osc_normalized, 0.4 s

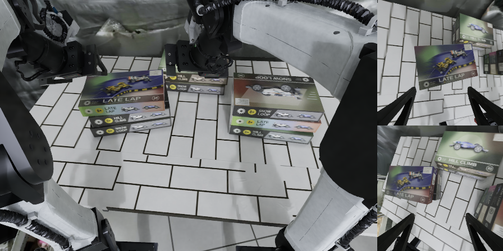R 373 29 204, 44 35 -83, 27 -93 -25, 94. L 353 273 209, 52 -23 -82, -3 -97 25, 94. Camera -90 7 558, 64 3 -77, 4 -100 -1

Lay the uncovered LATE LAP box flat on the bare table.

[0.076, 0.192, -0.102, 0.039, -0.019, 0.041, -1.00, 0.064, 0.100, -0.102, -0.054, -0.009, -0.014, -1.00]
